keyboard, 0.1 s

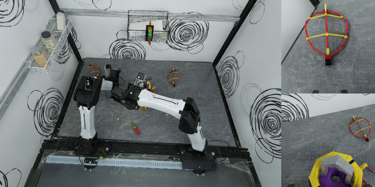R 15 683 495, 29 44 85, 94 3 -33, 74. L -267 862 697, -61 47 64, 79 47 40, 24. Camera 930, 1 84 55, 100 -1 0

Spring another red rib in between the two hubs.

R> d1 f1 w3 L> x1
